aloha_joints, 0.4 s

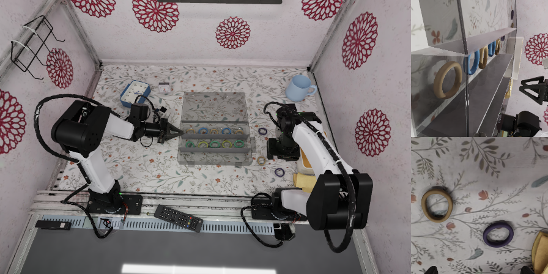R joints 3 69 48 -70 2 8, 174 -302 88, 1 -5 -100, -7 -100 5, 59. L joints -13 106 35 25 62 -47, 292 81 54, 11 -94 -33, 3 -33 95, 0. Camera -178 -43 831, 50 2 -86, 3 -100 0
[-0.230, 1.848, 0.617, 0.431, 1.087, -0.822, 0.00, 0.050, 1.200, 0.833, -1.216, 0.039, 0.134, 0.63]

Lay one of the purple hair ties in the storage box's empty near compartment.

[-0.229, 1.852, 0.611, 0.404, 1.059, -0.812, 0.00, -0.180, 1.142, 0.648, -1.107, -0.004, -0.184, 0.64]
